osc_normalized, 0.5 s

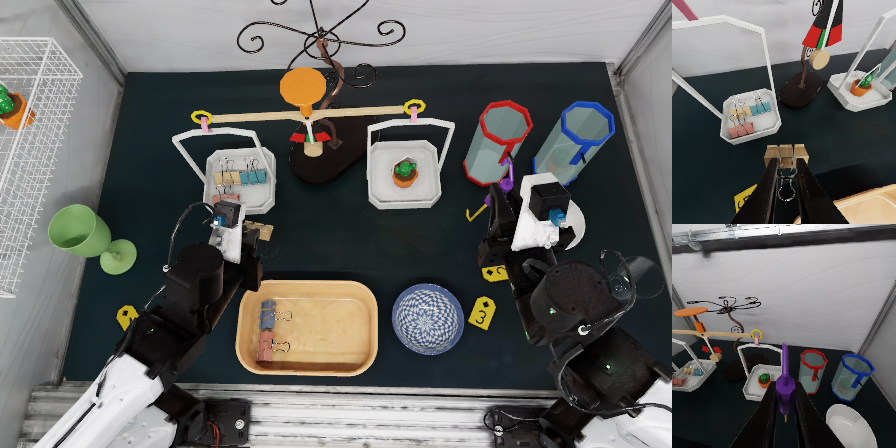R 287 -178 320, 99 15 -9, 15 -99 0, 14. L 289 197 169, 85 -20 -49, -24 -97 -2, 17. Camera 9 0 876, 39 7 -92, 2 -100 -7

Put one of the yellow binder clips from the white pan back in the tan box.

[0.000, 0.000, 0.000, 0.000, 0.000, 0.000, 1.00, -0.254, -0.207, 0.038, 0.054, 0.091, -0.534, 0.78]
